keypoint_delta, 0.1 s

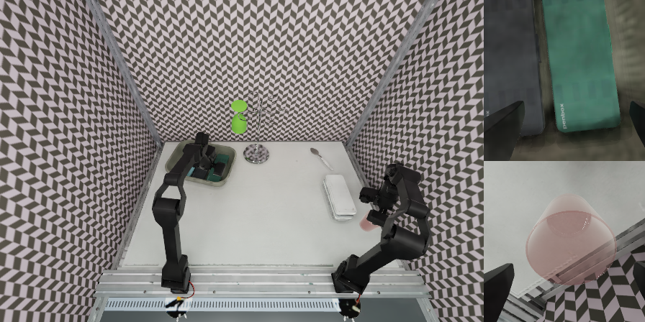R 555 767 349, 16 98 -14, 64 0 77, 85. L -164 780 602, 11 92 37, 93 3 -37, 74. Camera 877, 0 77 64, 100 1 0

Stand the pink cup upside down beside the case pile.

R501515500494499495500501502 L477493495478513466523496511
